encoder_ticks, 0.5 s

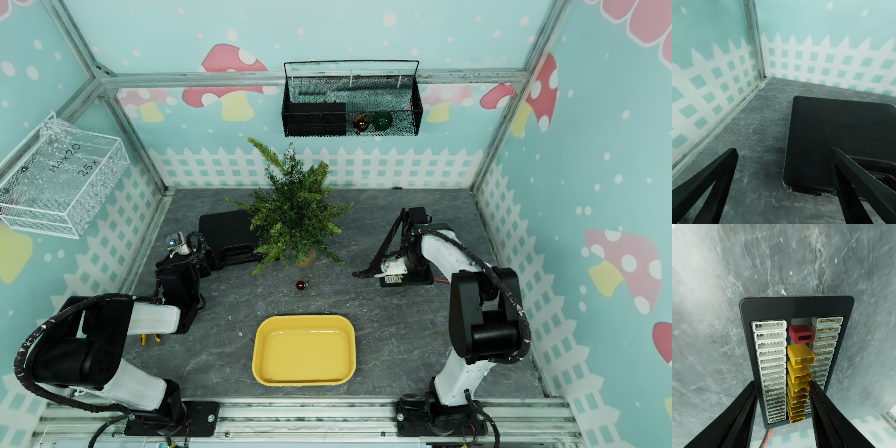R joints 6 98 67 -49 1 -87, 341 -273 64, 17 -1 -98, 98 5 17, 47. L joints -3 90 22 51 -23 -6, 389 343 111, 91 33 -27, 34 -94 0, 91. Camera -124 -66 873, 63 0 -78, 0 -100 0
2114,3164,2811,1496,2057,1056,47,2009,3068,2294,2632,1784,1977,91

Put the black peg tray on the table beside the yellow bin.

2160,2973,2637,1504,2050,1061,4,2009,3068,2294,2632,1784,1977,91
